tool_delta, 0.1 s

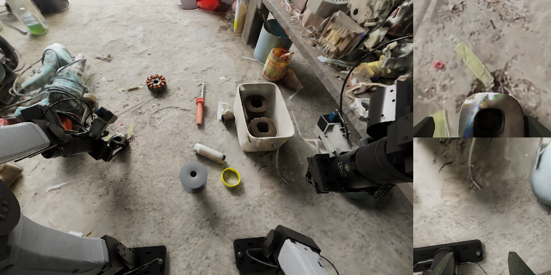R 265 356 104, 13 98 14, 99 -14 1, 52. L -302 518 277, 34 78 53, 82 2 -57, 83. Camera 550, 3 87 49, 100 -3 0

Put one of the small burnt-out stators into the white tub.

R500500500500500500501 L499504509499498498499
